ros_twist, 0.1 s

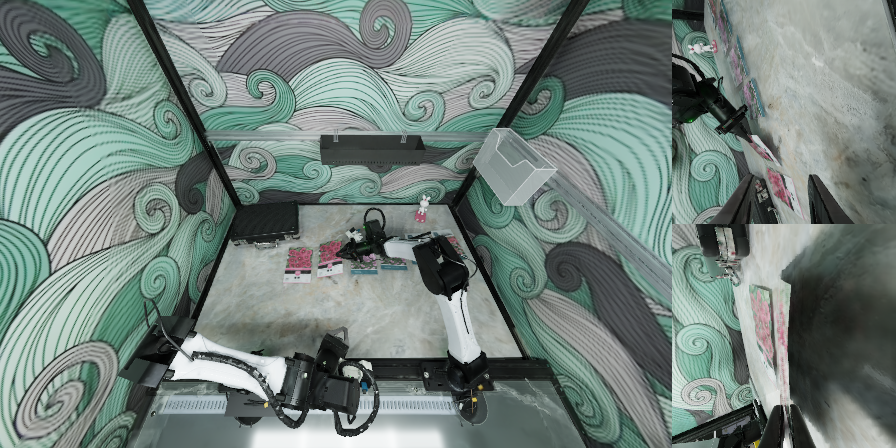R 410 47 41, -1 90 -44, -2 -44 -90, 2. L 85 44 125, 71 -39 -58, -50 30 -81, 37. Camera -54 60 795, 64 0 -77, 0 -100 0

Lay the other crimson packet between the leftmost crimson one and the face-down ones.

right_twist: {linear: {x: -0.005, y: 0.005, z: -0.004}, angular: {x: -0.17, y: 0.02, z: 0.00}}
right_gripper: {position: 0.038}
left_twist: {linear: {x: 0.000, y: 0.000, z: 0.000}, angular: {x: 0.00, y: 0.00, z: 0.00}}
left_gripper: {position: 0.038}
